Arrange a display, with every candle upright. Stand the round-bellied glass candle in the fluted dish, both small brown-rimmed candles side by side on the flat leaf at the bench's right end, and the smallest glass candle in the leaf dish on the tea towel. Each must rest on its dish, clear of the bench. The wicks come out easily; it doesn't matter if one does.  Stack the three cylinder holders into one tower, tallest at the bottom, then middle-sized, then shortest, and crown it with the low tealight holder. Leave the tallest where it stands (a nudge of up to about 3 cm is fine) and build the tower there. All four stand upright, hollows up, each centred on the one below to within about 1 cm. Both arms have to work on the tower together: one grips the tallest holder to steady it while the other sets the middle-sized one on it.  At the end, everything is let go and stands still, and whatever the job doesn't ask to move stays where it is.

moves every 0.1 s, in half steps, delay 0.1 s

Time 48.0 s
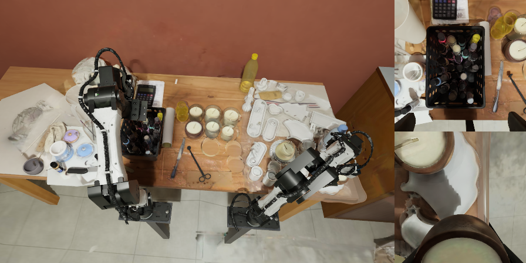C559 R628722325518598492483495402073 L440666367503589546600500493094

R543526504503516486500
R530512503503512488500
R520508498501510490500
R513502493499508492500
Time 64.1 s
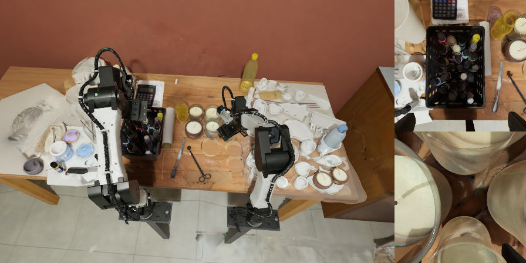C559 R535733388478593528580500560078 L440666367503589546600500493094

R514528495495508494490
R514526495493508495490
R514526497493508495490
R512526497495508494490
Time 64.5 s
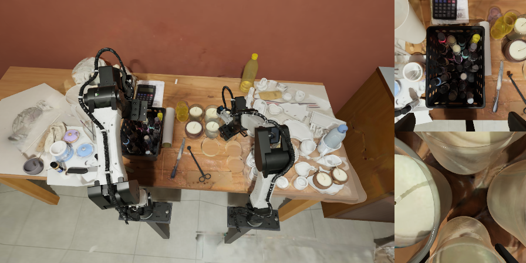C559 R535733388479593529580500560063 L440666367503589546600500493094

R512524497493508495490
R512526497493508495490
R512526495493508495495
R512524495493508495495
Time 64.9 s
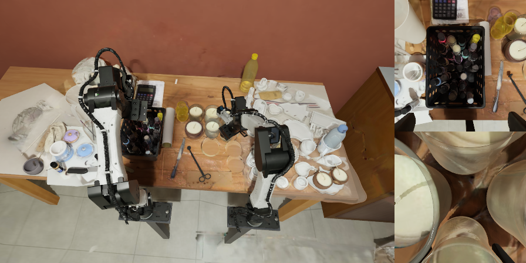C559 R535733388479593529580500560061 L440666367503589546600500493094

R512526495493508495495
R512526495493508495505
R512526495493508495500
R512524497493508495500
R512526495493508495500
R512524495493506495500
R512524495493506495500
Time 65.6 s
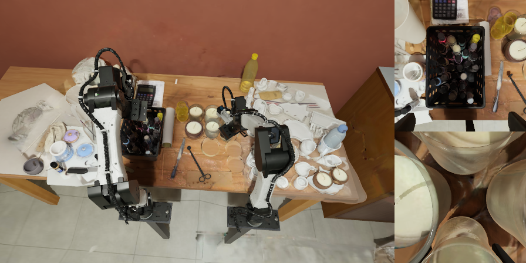C559 R535733388479593529581500559061 L440666367503589546600500493094

R512524495493506495500
R512524495493506495500
R512524495493506495500
R512524495493506495500
R510524495493506495500
R510524495493504495500
R509522493493504495500
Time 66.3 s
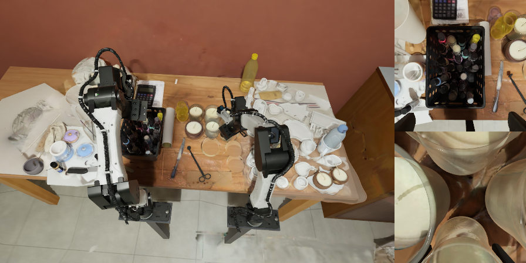C559 R535733388479593529582500558061 L440666367503589546600500493094

R509522493494502497500
R509522493494502497500
R509502489494502497500
R509482485494500497500
R513460483494502497500
R517438482496502496500
R539422487
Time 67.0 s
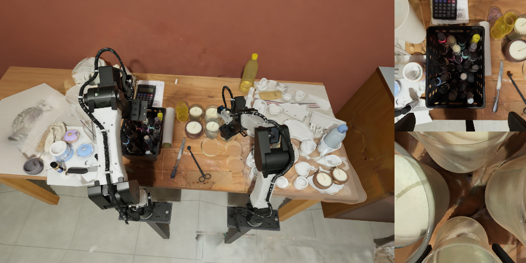C559 R536733386482595526582500557061 L440666367503589546600500493094

R562408497
R587400508510502501500
R596396518516500503500
R598400518516496505500
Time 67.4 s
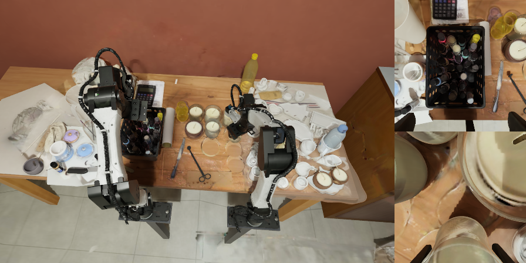C559 R550728385486597521586501551061 L440666367503589546600500493094

R596406518516492505500
R596412518517492507500
R598422516515492507500
R608432517513492507500
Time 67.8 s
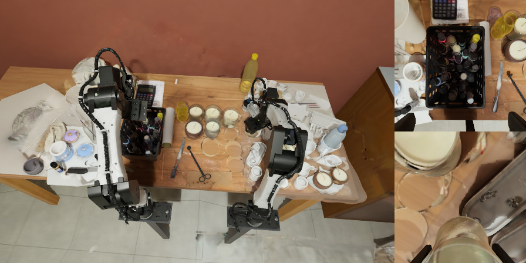C559 R569720388487596526588499547061 L440666367503589546600500493094

R620446518511492507500
R628456517509492509500
R632456517509492509500
R630458519511492507500
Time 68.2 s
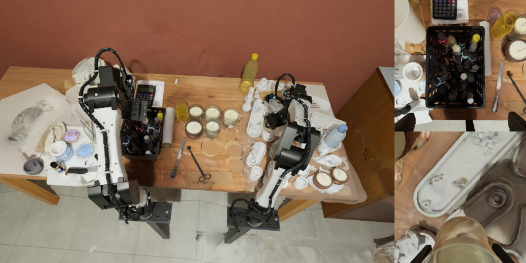C559 R593717391488595528590499543061 L440666367503589546600500493094

R628460519511492507500
R622468515511490507500
R618476514509490509500
R591492508509490509500
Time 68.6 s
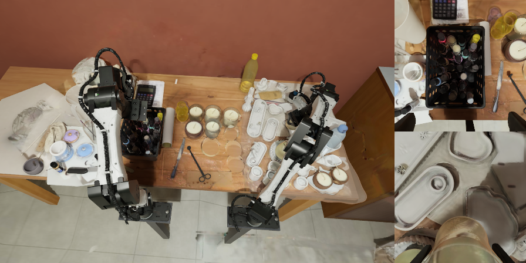C559 R619717395489595530592497540061 L440666367503589546600500493094

R567502504507490511500
R520512498505488512500
R494514503507488509500
R478496502509488509500
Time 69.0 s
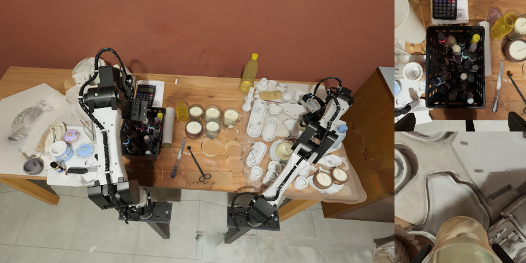C559 R630725395488595528592500540061 L440666367503589546600500493094

R483482508513490507500
R489462515516492503500
R489460517516492503500
R487462515516492503500
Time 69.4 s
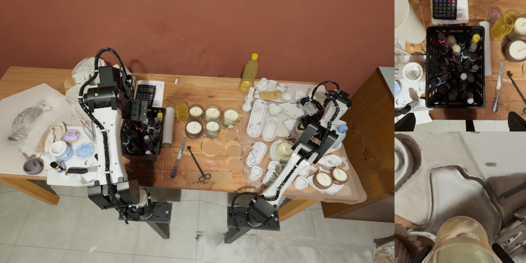C559 R629727394485595526591503541061 L440666367503589546600500493094

R487462515516492503500
R487462515516492503500
R487456515516492503500
R489456515516492503500
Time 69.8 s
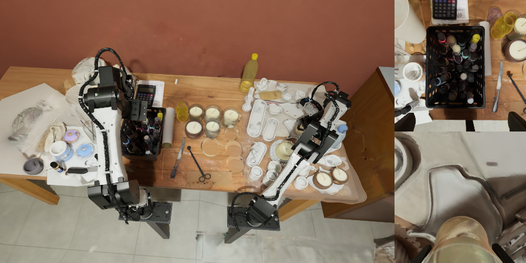C559 R629728394485595526591503541061 L440666367503589546600500493094

R489456513516492503500
R489456515516492503500
R487456515516492503500
R487456515516492503500
R500500500500500500500
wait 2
R498494502
R496488504
